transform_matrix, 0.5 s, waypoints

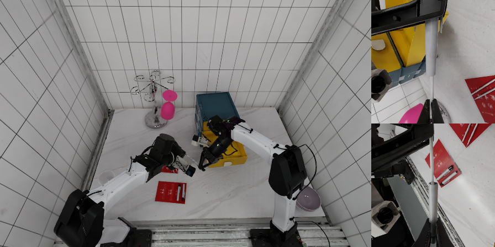R 251 -5 170, -39 59 -71, 49 -52 -70, 9. L 315 75 173, 55 -54 -64, -46 44 -77, 2. Camera -125 73 906, 64 -1 -77, -1 -100 1
right matrix: 0.782 0.486 -0.390 0.251 0.617 -0.519 0.591 -0.005 0.085 -0.703 -0.706 0.170; gripper: 0.009
left matrix: -0.694 -0.459 0.555 0.315 -0.720 0.441 -0.536 0.075 0.002 -0.772 -0.636 0.173; gripper: 0.002

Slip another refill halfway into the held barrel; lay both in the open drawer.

right matrix: 0.781 0.487 -0.390 0.251 0.619 -0.518 0.591 -0.005 0.086 -0.703 -0.706 0.170; gripper: 0.000
left matrix: -0.719 -0.436 0.541 0.305 -0.695 0.457 -0.556 0.062 -0.005 -0.775 -0.631 0.173; gripper: 0.000
